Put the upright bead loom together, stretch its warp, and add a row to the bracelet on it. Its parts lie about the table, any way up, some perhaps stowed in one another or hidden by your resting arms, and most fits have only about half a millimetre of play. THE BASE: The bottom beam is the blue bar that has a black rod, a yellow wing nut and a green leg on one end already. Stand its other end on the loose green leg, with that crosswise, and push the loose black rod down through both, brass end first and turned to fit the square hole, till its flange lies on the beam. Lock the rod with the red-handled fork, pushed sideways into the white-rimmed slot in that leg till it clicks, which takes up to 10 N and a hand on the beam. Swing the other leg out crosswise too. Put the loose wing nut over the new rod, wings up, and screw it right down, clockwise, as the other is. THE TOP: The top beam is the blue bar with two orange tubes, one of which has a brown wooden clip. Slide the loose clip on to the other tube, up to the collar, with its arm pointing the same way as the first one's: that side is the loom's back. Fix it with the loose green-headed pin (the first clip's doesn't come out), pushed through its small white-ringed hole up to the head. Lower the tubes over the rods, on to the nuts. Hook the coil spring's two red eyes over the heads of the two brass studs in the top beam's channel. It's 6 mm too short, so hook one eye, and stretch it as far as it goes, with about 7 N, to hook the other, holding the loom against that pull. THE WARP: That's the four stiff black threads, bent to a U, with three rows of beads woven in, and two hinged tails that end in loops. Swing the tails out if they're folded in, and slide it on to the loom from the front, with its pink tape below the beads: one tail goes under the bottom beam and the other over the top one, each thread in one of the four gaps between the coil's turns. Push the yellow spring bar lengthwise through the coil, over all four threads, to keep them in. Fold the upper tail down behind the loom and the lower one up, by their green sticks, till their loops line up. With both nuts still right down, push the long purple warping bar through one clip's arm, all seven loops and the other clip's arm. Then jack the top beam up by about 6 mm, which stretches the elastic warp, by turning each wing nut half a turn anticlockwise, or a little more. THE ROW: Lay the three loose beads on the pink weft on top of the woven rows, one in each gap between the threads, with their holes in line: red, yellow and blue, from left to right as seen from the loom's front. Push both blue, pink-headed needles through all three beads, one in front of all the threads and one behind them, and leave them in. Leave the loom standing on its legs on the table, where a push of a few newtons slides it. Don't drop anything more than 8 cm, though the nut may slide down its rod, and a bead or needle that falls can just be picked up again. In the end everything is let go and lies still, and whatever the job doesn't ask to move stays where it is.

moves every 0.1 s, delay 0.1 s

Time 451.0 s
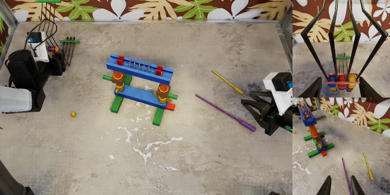C562 R568639320440541568575501566031 L422660377503531595600499497061

L502507505
L501506505
L502505503
L502504501
L502502500
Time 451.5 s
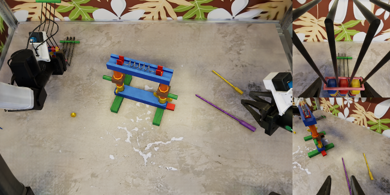C562 R568639320440541568575501566031 L422662379503531595600499498061

L502502500
L502503500
L502503500
L502503500
L502502500
L502501500
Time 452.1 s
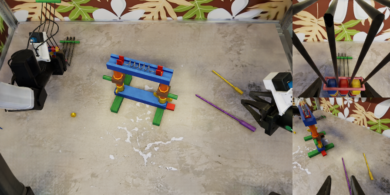C562 R568639320440541568575501566031 L422662379503531595600499498061

hold
hold
hold
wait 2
L500500500500500501460
L500500500500500500460
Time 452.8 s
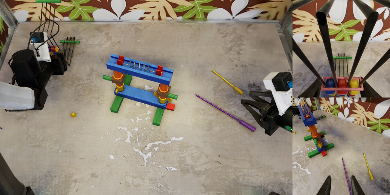C562 R568639320440541568575501566031 L422662379503531595600499497052

L500500500500500500460
L500500500500500500460
L500500500500500500460
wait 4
L500490499
L500480500
L501475499
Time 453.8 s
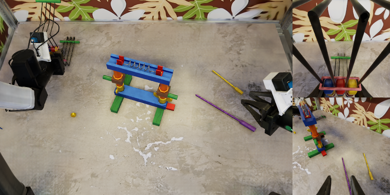C562 R568639320440541568575501566031 L422662379503531595600499497043

L502469498
L506468495501500499490
L510472493502501498490
L513478489502501497490
L514484486501501496490
